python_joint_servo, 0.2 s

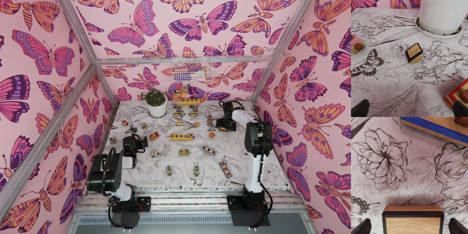R joints 4 125 95 -48 3 17, 465 -280 22, 20 -4 -98, -23 -97 0, 86. L joints 2 90 20 44 4 1, 379 310 64, 90 -3 -44, -2 -100 2, 91. Camera -121 59 908, 62 1 -79, -1 -100 -2
right.servo_j([0.078, 2.184, 1.665, -0.838, 0.058, 0.301])
right.gripper.move(0.086)
left.servo_j([0.040, 1.572, 0.353, 0.769, 0.067, 0.015])
left.gripper.move(0.091)

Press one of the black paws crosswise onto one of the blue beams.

right.servo_j([0.077, 2.188, 1.654, -0.831, 0.059, 0.299])
right.gripper.move(0.085)
